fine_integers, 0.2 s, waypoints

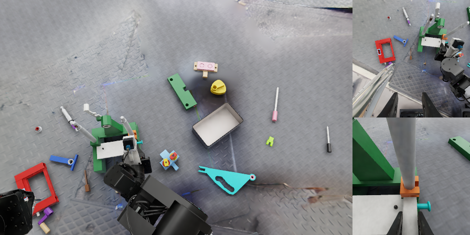R 393 17 75, 86 -9 -51, -12 -99 -4, 22. L 265 210 403, 42 0 -91, 0 -100 0, 35. Camera 165 -64 875, 34 -10 -93, -29 -96 0
39277,1732,7498,26969,-1975,15398,2206,26476,21030,40277,-30639,64,-6777,3475

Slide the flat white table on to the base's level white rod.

39590,1648,7681,26956,-2088,15553,4254,26481,21033,40278,-30633,82,-6786,3520
